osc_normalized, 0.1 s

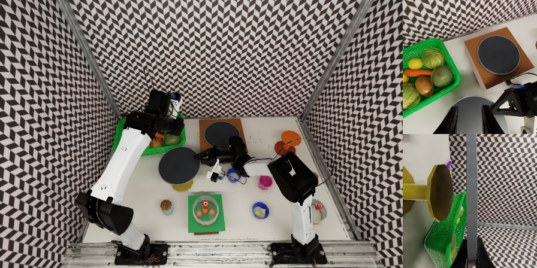R 348 86 161, 1 100 -9, -3 9 100, 7. L 399 158 327, 62 -27 -74, -36 -93 4, 27. Camera -111 55 892, 63 1 -77, 0 -100 -2

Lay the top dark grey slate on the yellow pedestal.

[-0.001, 0.000, -0.024, -0.001, -0.002, -0.006, 1.00, 0.000, 0.000, 0.000, 0.000, 0.000, 0.000, 0.43]
